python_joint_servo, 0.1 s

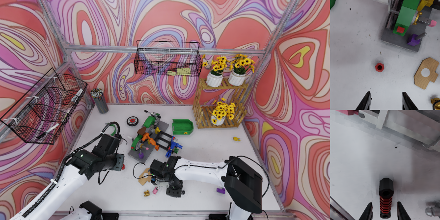R joints 64 103 66 -61 3 -14, 128 -59 31, -2 -15 -99, 98 -21 1, 29. L joints -26 56 51 -57 -6 -14, 219 222 151, 45 -9 -89, -17 -99 2, 37. Camera -90 15 818, 70 -1 -72, 0 -100 2
right.servo_j([1.116, 1.804, 1.157, -1.071, 0.045, -0.236])
right.gripper.move(0.029)
left.servo_j([-0.452, 0.985, 0.882, -0.995, -0.109, -0.250])
left.gripper.move(0.037)

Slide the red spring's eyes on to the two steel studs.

right.servo_j([1.105, 1.812, 1.114, -1.028, 0.044, -0.247])
right.gripper.move(0.030)
left.gripper.move(0.038)
